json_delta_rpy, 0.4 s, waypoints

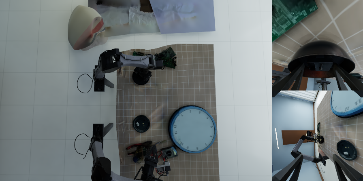R 394 -222 243, 31 89 -33, -1 -34 -94, 80. L 327 246 42, -18 -19 -96, 75 -67 -1, 76. Camera 291 49 1027, 0 8 -100, 100 0 0

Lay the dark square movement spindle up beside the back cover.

{"right": {"position": {"x": 0.0, "y": 0.0, "z": 0.2}, "rotation": {"roll": 0.1, "pitch": 0.0, "yaw": 0.0}}, "left": {"position": {"x": 1.0, "y": -2.9, "z": -1.2}, "rotation": {"roll": 0.2, "pitch": 0.1, "yaw": 0.1}}}
